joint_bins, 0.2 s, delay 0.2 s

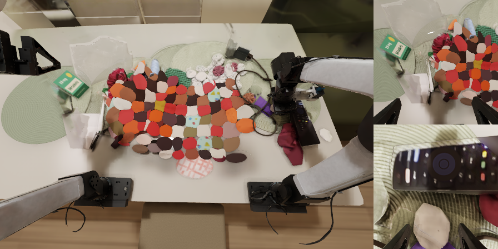R joints 0 111 68 -48 27 91, 333 -384 25, 0 -45 -89, -100 1 0, 63. L joints 13 76 98 -83 6 12, 277 354 318, 50 0 -87, -2 -100 -1, 95. Camera 56 4 557, 34 2 -94, 3 -100 -1

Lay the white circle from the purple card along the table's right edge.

128 130 126 130 128 129 171 128 128 128 128 128 128 255
